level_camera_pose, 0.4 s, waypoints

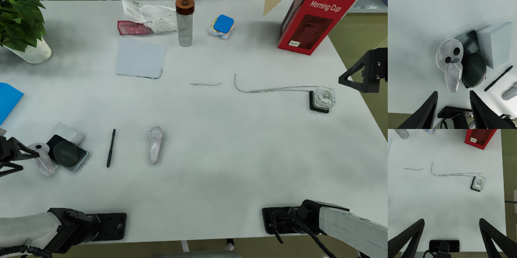R 354 242 222, -1 86 51, 100 -2 5, 94. L -493 475 103, 19 98 11, 76 -22 61, 56. Camera 559, 1 91 41, 100 -1 0
R588561305499586551600498505094 L377619276519598511576478561056

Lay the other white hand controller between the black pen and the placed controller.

R588560305 L378629278517598512576480561055
